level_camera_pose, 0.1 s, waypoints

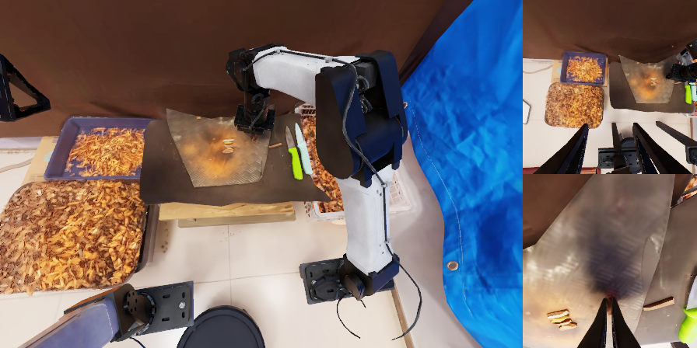R 18 524 354, 0 100 1, 99 0 -14, 8. L -292 222 181, -5 87 49, 99 -1 12, 61. Camera 549, 7 91 40, 100 -7 0
R504631339500600501599500486008 L427556295495587549599499512061

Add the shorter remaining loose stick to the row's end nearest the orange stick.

R501615340492599512599509494001 L427556295494587549599500513062
